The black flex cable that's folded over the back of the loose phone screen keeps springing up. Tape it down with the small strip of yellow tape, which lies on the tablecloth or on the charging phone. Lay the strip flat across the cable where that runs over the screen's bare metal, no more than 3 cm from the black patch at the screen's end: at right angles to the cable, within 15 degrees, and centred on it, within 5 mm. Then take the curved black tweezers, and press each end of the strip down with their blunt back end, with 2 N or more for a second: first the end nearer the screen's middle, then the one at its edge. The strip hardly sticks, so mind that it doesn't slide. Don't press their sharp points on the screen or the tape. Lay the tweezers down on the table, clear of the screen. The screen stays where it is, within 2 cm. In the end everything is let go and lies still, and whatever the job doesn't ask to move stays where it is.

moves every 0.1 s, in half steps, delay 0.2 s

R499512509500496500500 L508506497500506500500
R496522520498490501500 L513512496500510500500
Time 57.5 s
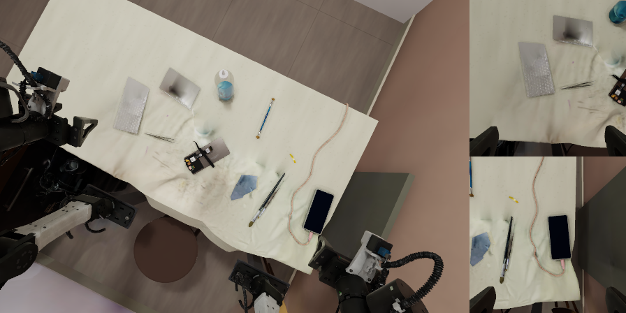C587 R565639205522589539590497456094 L406640286521586547592499460094

R494544540498482501490 L527520491500520500495
R493554555498472501490 L539522489502530499495
R494560563498468501494 L544520487504534499500
R495560571500466500491 L548516486505538496500
R491558575504464499491 L551514483507540496500
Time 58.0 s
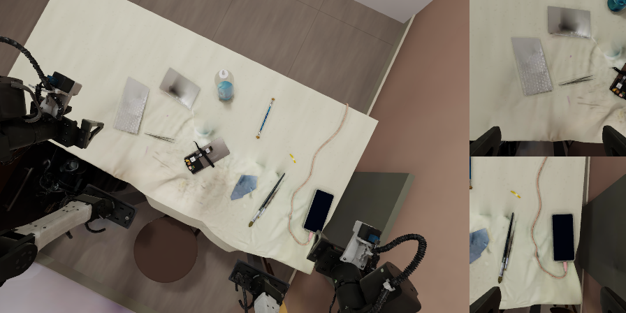C587 R564648210517592536593497463084 L409647285522589541588500452090

R488560578504464499495 L553514482506540494500
R491540560506472500500 L541504484508532493500
R491540560506470500491 L542504486508532493492
R491546562504468501491 L545506483508534493492
R486560570503464501495 L552512480506540492500
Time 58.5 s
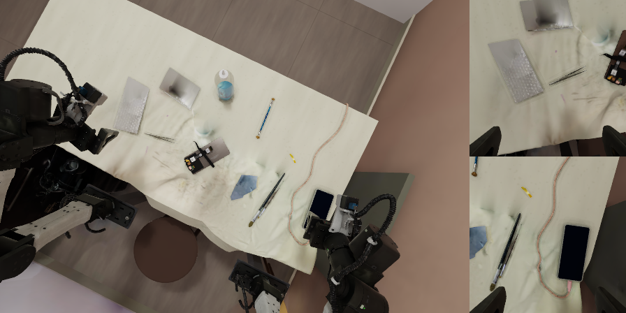C587 R563660220510592537598498479072 L416653283528589535578500437086

R487550555501470502500 L540506482506532492500
R485548556503470501492 L541506484506532492500
R486548559504468499492 L547510482504534492500
R483562569501464502495 L554516480504540492500
R484552554501470502500 L543510483502532493500
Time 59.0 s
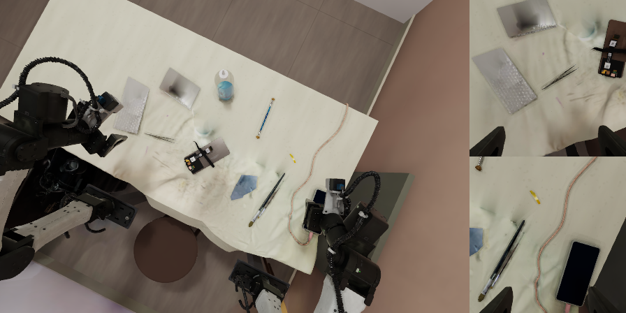C587 R563670230504593537600497495060 L422658280534589529565500424082

R484550554501470502491 L542514486502532493492
R483548556503468501491 L545520485501534496492
R481560568501462502495 L553530482499538496500
R483546556503470501500 L544524485499532496500
R486536559504470501492 L542524486498532494500
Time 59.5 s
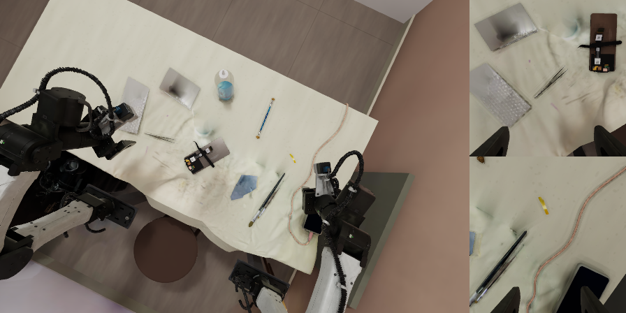C587 R561684239497595532599499512051 L429662277539589523550501413075

R489530567508468499492 L545524485498534494500
R486542578506464500495 L552530480498538494500
R484536560504470501500 L545524483496532495500
R484538558504468501492 L545526483496534495493
R485538562504466501492 L549526482498536494493
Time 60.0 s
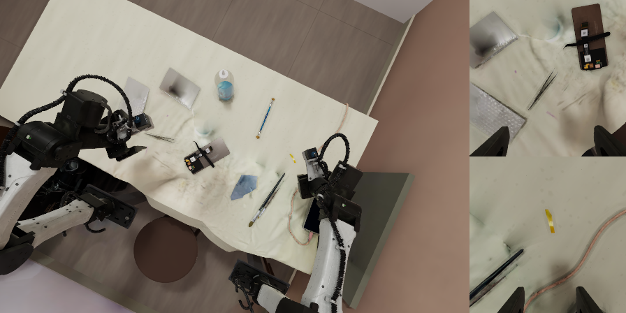C587 R560695249492595529596500528043 L435668274541590515534500406075

R486544572505466503500 L552532478497540497500
R482544561503468503500 L561540473497546497495
R481536549501472504500 L567546473497552497495
R482514534503480503500 L572552469497556497494
R484502522505486503500 L571554468497558497500
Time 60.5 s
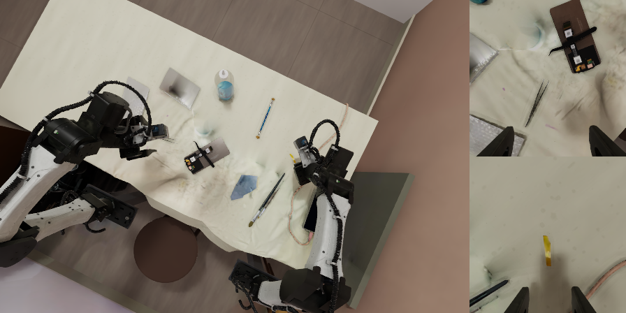C587 R559705258489596526591499542036 L444674272542591506512501401064

R483496512503490503500 L571552468497560497494
R485496511504490505500 L571550468496560495500
R484496510502492506500 L571548468496560495494
R486496509502492506500 L575542471498560494500
R486496509502494506500 L578534474499560492494
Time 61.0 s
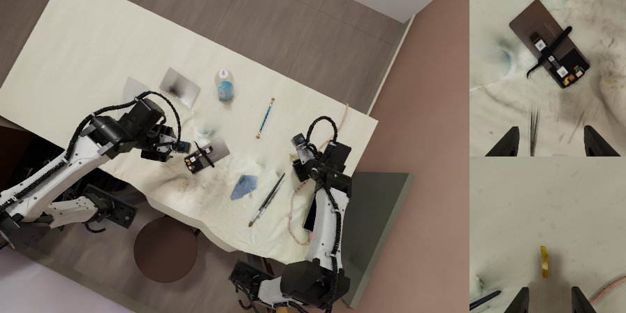C587 R559705260488596527589498545036 L455688266537592489478498402055

R486496509502494506500 L580532475499560492500
R486496509502494506500 L576532474499558492494
R486496509502494506500 L567530473497554492500
R486496509502494506500 L552520474496544493500
R487498506501494504500 L545514476496538493500
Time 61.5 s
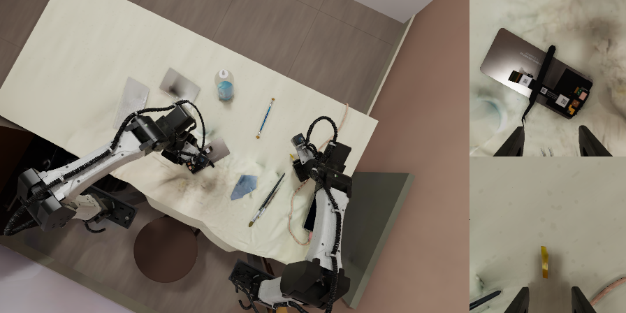C587 R559705260488596527589498546036 L468698262531593479446499416046

R488502502 L539510478494532494500
R491506499 L535510478494528496500
R495506497 L528508478492524496500
R497506497 L523506475491522499500
R497504497 L520502478491518499500
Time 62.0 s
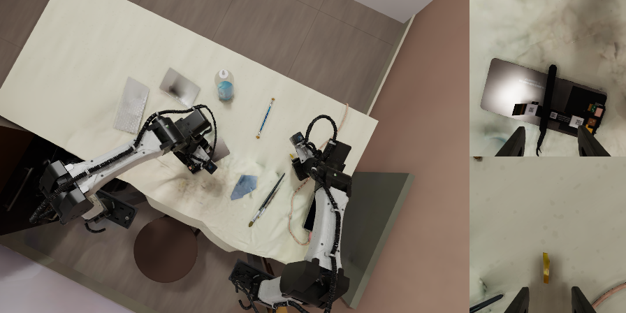C587 R557704262486595528588498548036 L474703261528593475432501427046

R497504497 L518504477491518499495
R497504497 L513506475490516501495
R497504497 L513506475490516501500
R497504497 L511502477490514501500
R497504497 L506498479488510502500
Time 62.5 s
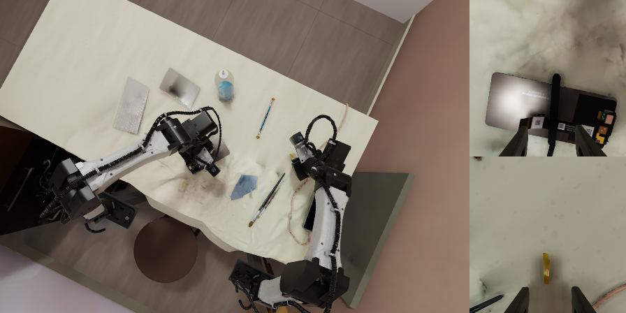C587 R557705262486595528588499548036 L477704260527593474426503432042

R497504497 L501496478488508502500
R497504497 L499496477488506502500
R497504497 L496498476486506503500
R497502497 L496498476487504504500
L496498476487504504500
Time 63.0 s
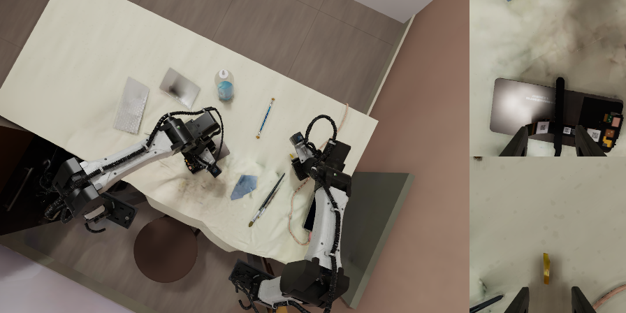C587 R557705262486595528588499548036 L478705260527593474425504434042

L496498476487504504500
L496498476487504504500
L496498476487504504500
L496498476487504504500
L497498478489504504500
L496496482491504503500
L496498489494502502500
L498498494
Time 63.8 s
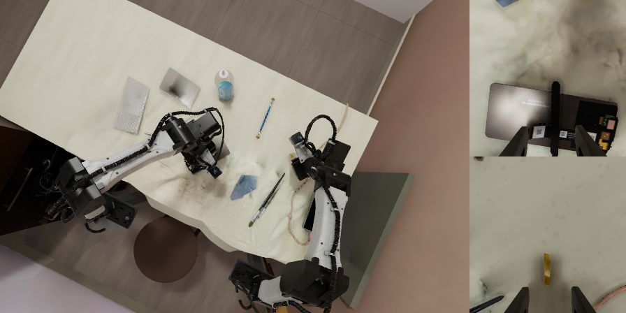C587 R557705262486595528588499548036 L478705258525592470424500435042

L498498494
L498500494
L499498496
L499500496
L499498496
L499498496
L499500496
L499500496
L499500496
L499500496
L502502499501502496500
L505508503505502490500
L506508504505502490500
L506510506508502487500
